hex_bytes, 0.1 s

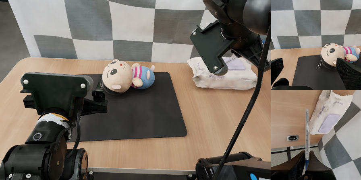R 266 251 400, 56 71 43, -30 -30 90, 7. L -137 314 338, 1 21 98, 100 6 -2, 100. Camera 467, 1 69 72, 100 -1 0

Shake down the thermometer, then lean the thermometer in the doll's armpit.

83180585D85180F7ECFFF800800800800800800000
